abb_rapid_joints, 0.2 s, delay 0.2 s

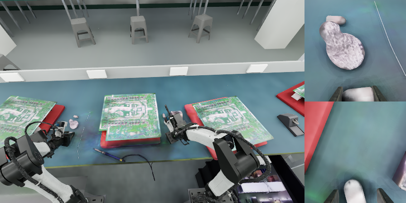R joints 24 96 50 -22 -3 0, 319 -158 19, 32 20 -93, 43 -90 -4, 44. L joints 39 110 46 15 41 38, 382 476 14, 79 -21 -57, -25 -97 0, 34. Camera -62 -18 830, 64 -4 -77, -6 -100 0
T_ROB_R: MoveAbsJ [24.2,96.3,50.3,-21.9,-2.5,-0.4], vmax, fine, tool0;
T_ROB_R: g_MoveTo 44.0;
T_ROB_L: MoveAbsJ [39.1,110.4,45.9,14.8,41.3,38.0], vmax, fine, tool0;
T_ROB_L: g_MoveTo 33.9;

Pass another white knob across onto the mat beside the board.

T_ROB_R: MoveAbsJ [24.3,97.0,50.6,-21.8,-3.0,-1.2], vmax, fine, tool0;
T_ROB_R: g_MoveTo 44.7;
T_ROB_L: g_MoveTo 0.0;
